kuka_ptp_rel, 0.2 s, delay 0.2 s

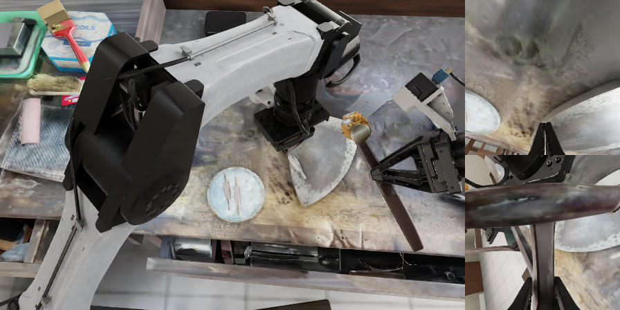R joints -16 99 60 -74 -50 -64, 247 -186 117, -3 80 -59, 59 -47 -66, 24. L joints -42 139 117 -75 7 -75, 317 -59 35, -16 -1 -99, 55 -83 -7, 4. Camera 56 -3 570, 41 6 -91, 7 -100 -4

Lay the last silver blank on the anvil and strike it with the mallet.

R: PTP_REL {A1 1.22, A2 2.71, A3 5.46, A4 2.11, A5 4.61, A6 0.39}
R: GRIP(0.0)
L: PTP_REL {A1 0.49, A2 -4.44, A3 -7.48, A4 2.72, A5 -0.18, A6 5.07}
L: GRIP(0.0)
